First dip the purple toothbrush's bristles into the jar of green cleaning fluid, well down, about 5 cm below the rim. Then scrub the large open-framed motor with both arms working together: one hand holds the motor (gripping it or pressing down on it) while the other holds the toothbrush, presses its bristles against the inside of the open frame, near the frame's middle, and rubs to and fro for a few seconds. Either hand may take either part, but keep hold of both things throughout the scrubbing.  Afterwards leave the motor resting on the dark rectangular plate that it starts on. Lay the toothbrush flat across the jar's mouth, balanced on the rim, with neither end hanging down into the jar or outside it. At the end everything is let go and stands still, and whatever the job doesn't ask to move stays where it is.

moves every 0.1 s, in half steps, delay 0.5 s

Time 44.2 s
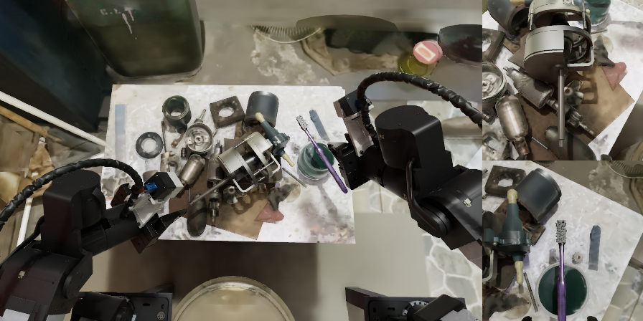C574 R543644301467576556587502549034 L471651275563566541555499417044

R501494496
R498490500
R498490502
R498496502
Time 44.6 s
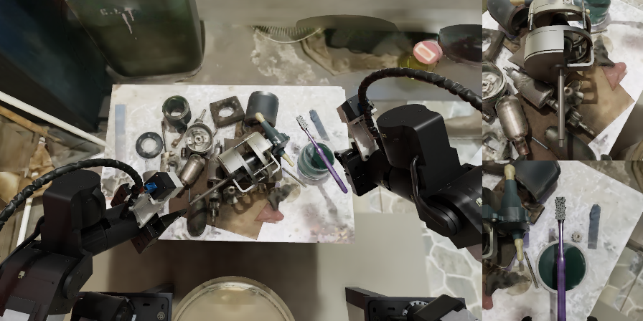C574 R545645297471582549587502548034 L471651275563566541555499417044

hold
hold
hold
hold
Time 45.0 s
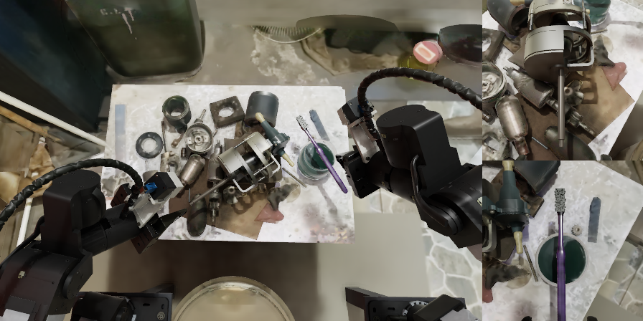C574 R546645296472583548587502548034 L471651275563566541555499417044

hold
hold
hold
hold
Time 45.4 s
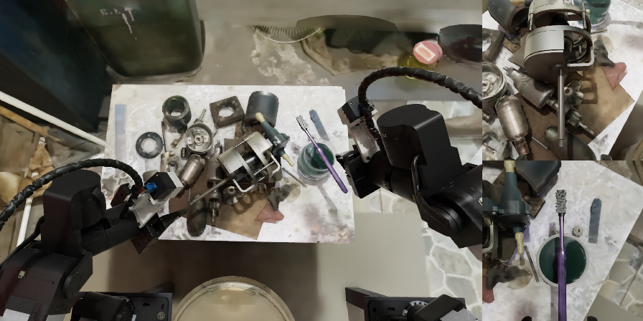C574 R546645296472583548587502549034 L471651275563566541555499417044

hold
hold
hold
hold
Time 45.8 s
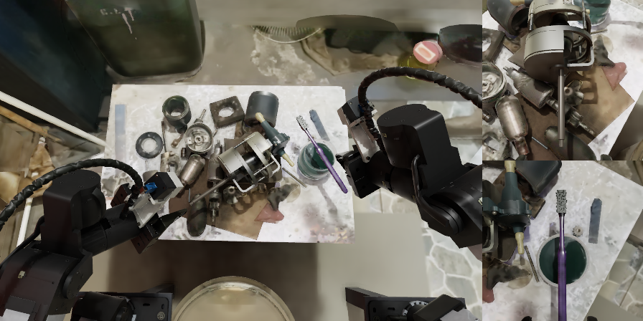C574 R546645296471583547587502549034 L471651275563566541555499417044

done
